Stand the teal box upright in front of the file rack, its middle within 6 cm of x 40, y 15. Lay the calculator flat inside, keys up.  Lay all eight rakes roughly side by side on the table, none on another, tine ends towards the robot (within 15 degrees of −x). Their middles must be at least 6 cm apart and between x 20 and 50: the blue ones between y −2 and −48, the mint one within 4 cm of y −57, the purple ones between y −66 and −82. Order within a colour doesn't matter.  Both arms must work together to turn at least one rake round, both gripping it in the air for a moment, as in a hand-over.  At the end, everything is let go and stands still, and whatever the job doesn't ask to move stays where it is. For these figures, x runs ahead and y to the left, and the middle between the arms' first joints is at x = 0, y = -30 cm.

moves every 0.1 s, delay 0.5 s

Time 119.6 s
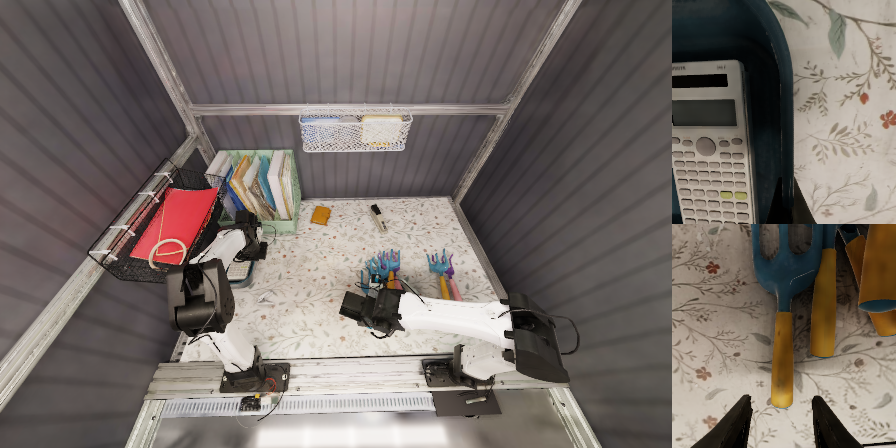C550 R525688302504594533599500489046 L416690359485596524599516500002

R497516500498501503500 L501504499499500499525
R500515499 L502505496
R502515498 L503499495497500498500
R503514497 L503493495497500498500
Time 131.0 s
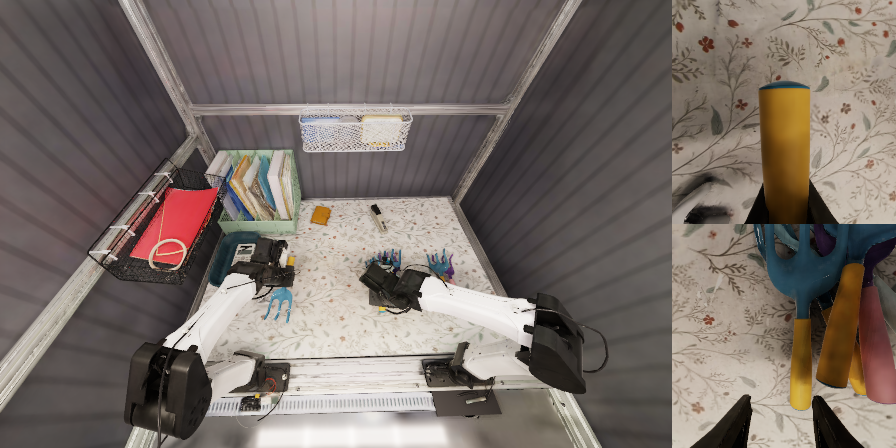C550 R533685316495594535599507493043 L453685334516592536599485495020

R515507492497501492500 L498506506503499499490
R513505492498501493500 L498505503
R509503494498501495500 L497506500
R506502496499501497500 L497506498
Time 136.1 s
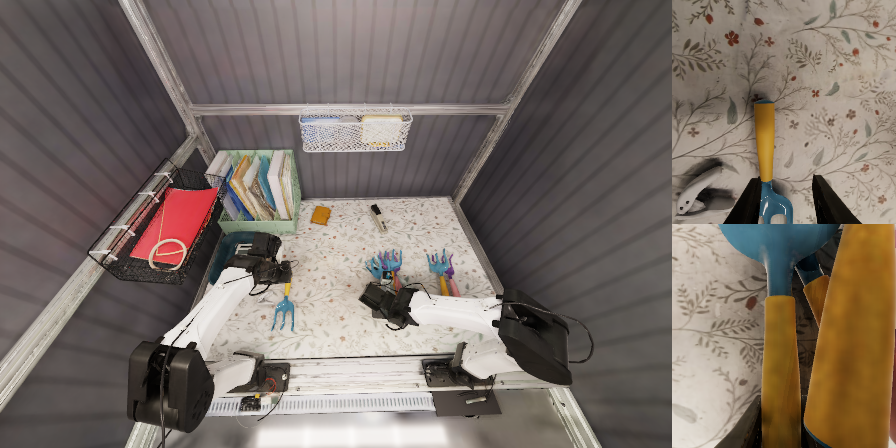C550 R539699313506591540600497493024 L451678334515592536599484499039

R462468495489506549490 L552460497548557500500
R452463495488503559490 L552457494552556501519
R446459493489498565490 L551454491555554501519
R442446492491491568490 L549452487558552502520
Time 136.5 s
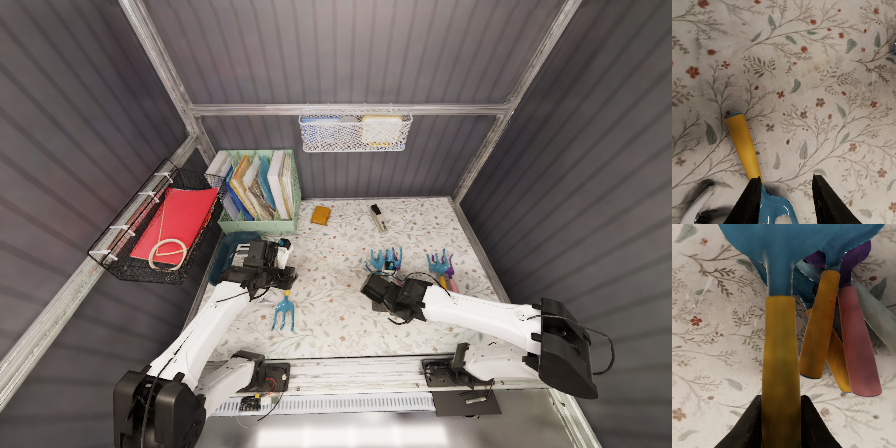C550 R536683313497591542599507492024 L461672333534581547590488457039

R442433491494486571490 L547451483560550502511
R447419486499478570490 L544451479563547501506
R454409481504471569490 L541451475565545500500
R465406475510466562490 L538453471566542499500
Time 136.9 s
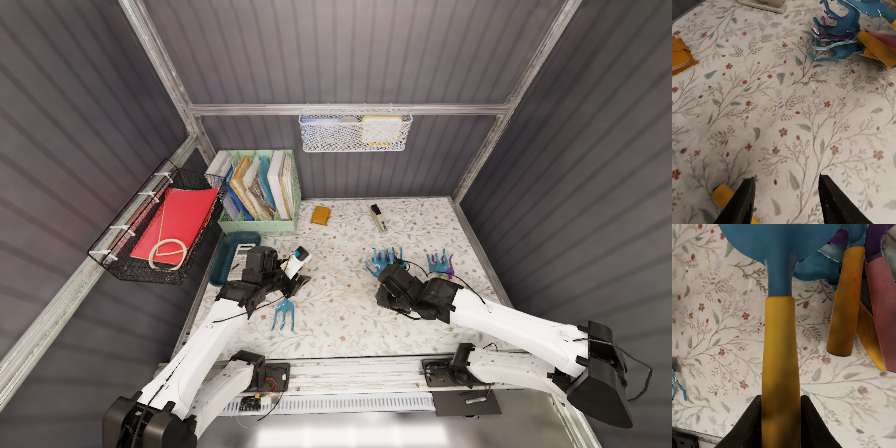C550 R530676311461585534586547480024 L475664331561560552555516418057

R475405469516464556490 L536452469567540498500
R485415468519467544490 L531457468562536497500
R493428469520471535490 L526461469558532496500
R498444476518479525490 L520471474546525496500
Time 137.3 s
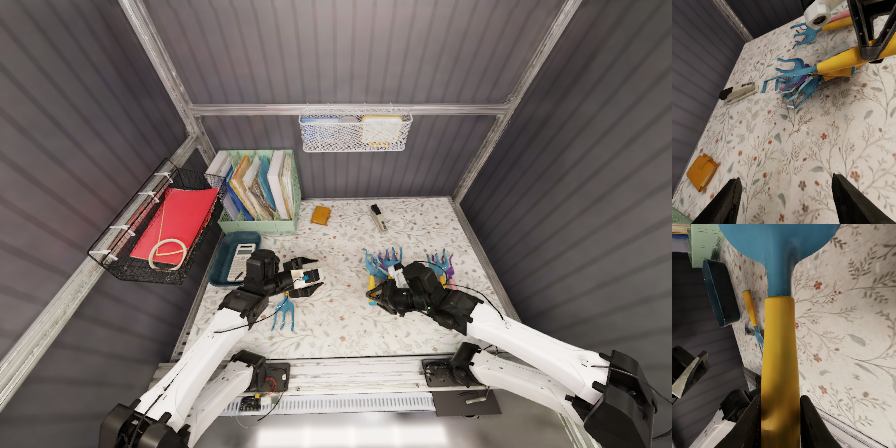C550 R520666309417551523546585476024 L488653326582535544515562423067

R501459481515485518490 L515478477537519496500
R502470487513489513490 L510484483525513497500
R503477491511492509490 L507489487516509498500
R503481493510494507490 L504493491508506499500
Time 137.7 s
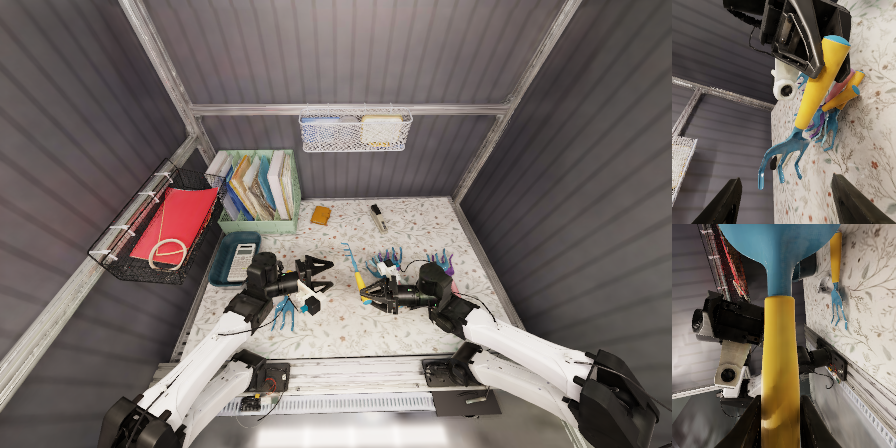C550 R514647302400509500509599488024 L498641317596512524494597475067

R503483494509496506490 L504495493504504499500
R502483495509496506490 L503496494502503499500
R502484495509496506490 L503496495501503499500
R502484495509496506490 L503497495
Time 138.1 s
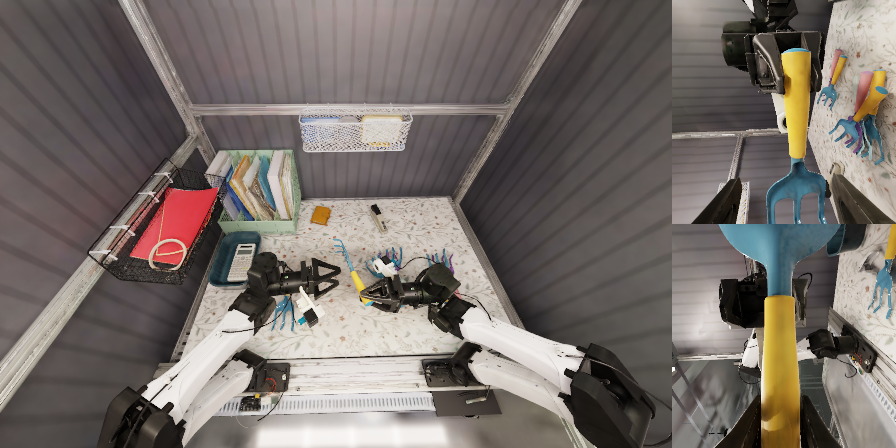C550 R514642300400500493501600493024 L501637313599505514495600501067

R502484495509497506490 L503497495
R502485495509497505490 L502497495
R502486495509497505490 L502497495
R502486496509497505490 L502497495
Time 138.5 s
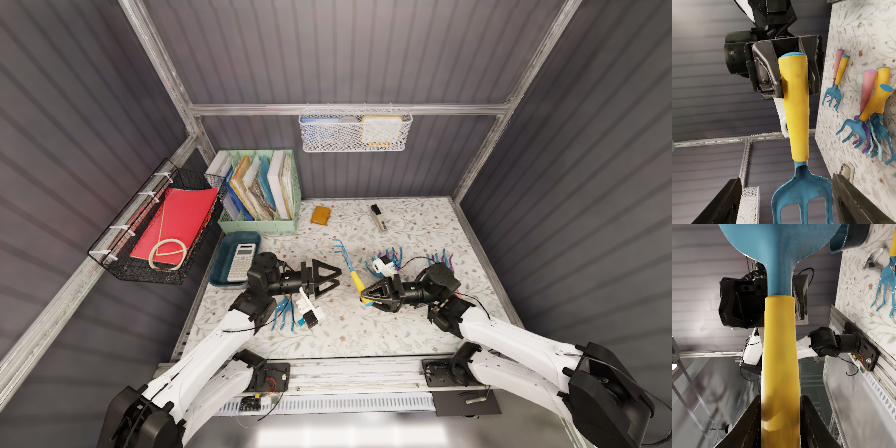C550 R514642300400500492500600493024 L501637312599505513495600504067

R502486496509497505490 L502497495
R502486496509497505490 L502497495
R502485495509497505490 L502497496
R502486496509497505490 L502497496
R502486496508497505490 L502497497
R502486496508497505490 L501497497
R502487497508498505490 L501497498
R502487497508498505490 L501497498
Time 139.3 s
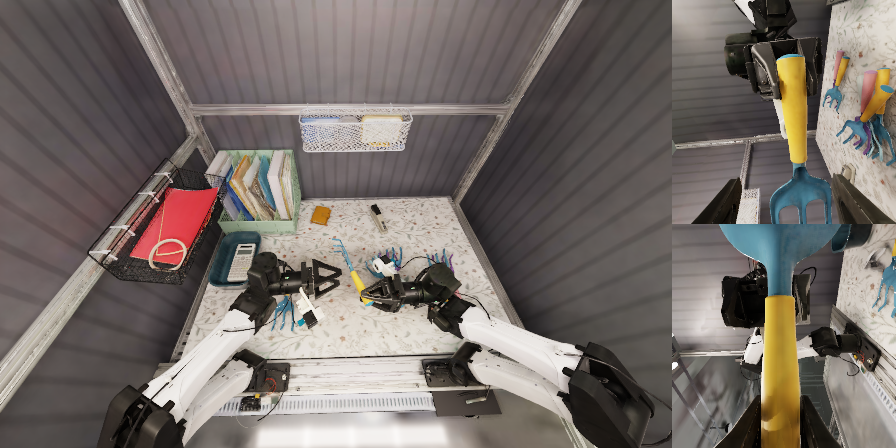C550 R514642299400500492500600493024 L501637312599505512495600504067

R502488497507498504490 L501497498
R502489497507498504490 L501497498
R502489497507498504490 L501497498
R502489497507498504490 L501497498
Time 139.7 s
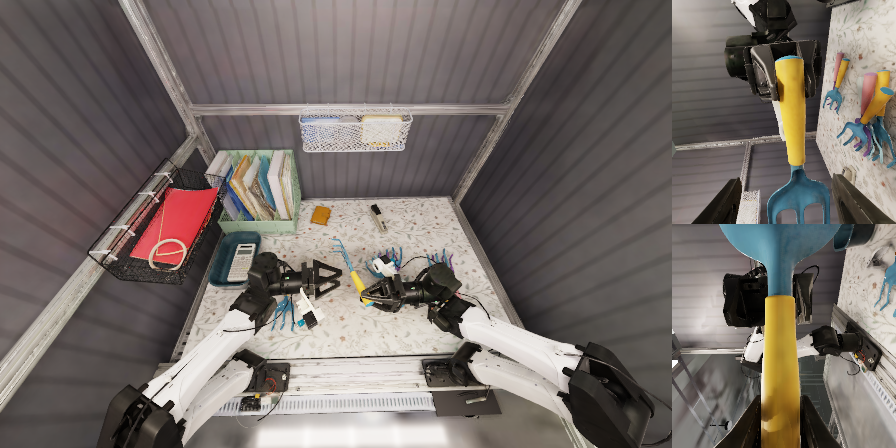C550 R514641299400499491499600494024 L501637311599505512495600504067

R502489497507498504490 L500497499
R502489497507498504490 L500497499
R502489497507498504490 L500497500
R502490498506498503490 L500497500
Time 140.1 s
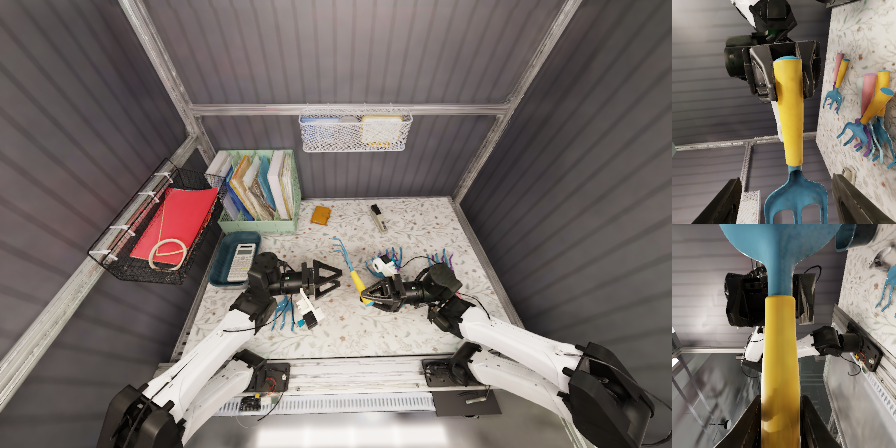C550 R514641299400498491499600495024 L501637311599505511495600504067

R501492498505499503490 L500497500
R501494499503499502490 L500497500
R500495499 L500497500
R500497499 L500497500
